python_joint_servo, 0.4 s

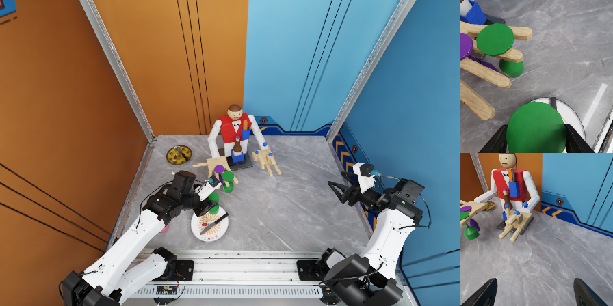R joints -47 57 55 -55 -72 -56, 251 -337 289, 81 53 -26, 55 -84 0, 74. L joints -27 54 48 -42 17 22, 220 135 193, 42 -55 -72, -82 -57 -4, 55. Camera -123 55 885, 64 1 -77, 0 -100 -1
right.servo_j([-0.813, 0.994, 0.966, -0.953, -1.253, -0.974])
right.gripper.move(0.074)
left.servo_j([-0.478, 0.951, 0.841, -0.739, 0.304, 0.388])
left.gripper.move(0.055)

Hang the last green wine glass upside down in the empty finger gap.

right.servo_j([-0.819, 1.000, 0.950, -0.965, -1.281, -1.014])
right.gripper.move(0.075)
left.servo_j([-0.410, 1.023, 0.894, -0.733, 0.373, 0.418])
left.gripper.move(0.014)
